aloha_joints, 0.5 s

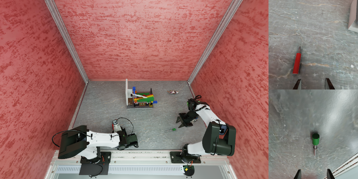R joints -11 83 54 -70 -18 64, 202 -291 87, -9 34 -94, -97 -24 1, 37. L joints -75 80 34 -47 -54 -98, 179 169 77, 77 25 -58, 34 -94 5, 32. Camera -126 56 892, 64 -1 -77, 0 -100 1
[-1.303, 1.403, 0.596, -0.823, -0.947, -1.709, 0.34, -0.191, 1.455, 0.942, -1.217, -0.321, 1.113, 0.39]

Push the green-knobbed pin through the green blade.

[-1.318, 1.383, 0.567, -0.950, -0.941, -1.806, 0.36, -0.191, 1.455, 0.942, -1.217, -0.321, 1.113, 0.40]
